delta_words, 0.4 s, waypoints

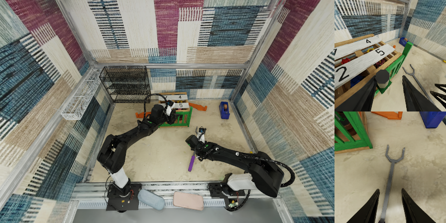R 197 820 394, 15 73 67, 98 -2 -20, 46. L 37 685 546, 69 37 62, 69 -10 -71, 51. Camera 897, -2 77 64, 100 2 0

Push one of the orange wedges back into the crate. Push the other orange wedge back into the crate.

R right 20 up 10 away 58 tipaway 1 ccw 8 tipleft 1 open 1 L left 6 up 4 away 10 tipaway 4 ccw 2 tipleft 2 open 1
